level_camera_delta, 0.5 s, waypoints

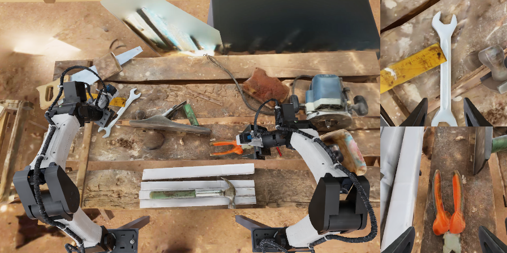R 200 851 175, -68 73 -3, -6 -2 100, 78. L -311 849 305, 25 90 35, 82 0 -57, 47. Camera 924, 0 96 28, 100 0 0

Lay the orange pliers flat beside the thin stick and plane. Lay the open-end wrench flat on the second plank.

R489554504502499500501 L503568510498499500499
